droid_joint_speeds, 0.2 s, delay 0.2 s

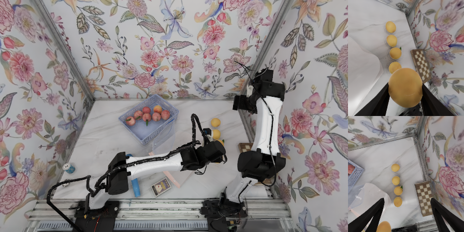R joints -15 101 123 -85 -1 -2, 372 -403 317, 46 -10 -88, -23 -97 0, 92. L joints -75 127 117 -33 -22 -60, 214 -258 191, 55 -56 -62, -26 -82 51, 54. Camera -139 -56 880, 64 -1 -77, 0 -100 0

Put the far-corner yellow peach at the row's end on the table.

[0.00, 0.00, 0.00, 0.00, 0.00, 0.00, 0.01, -0.05, 0.24, -0.35, 0.54, 0.03, 0.01, 0.54]
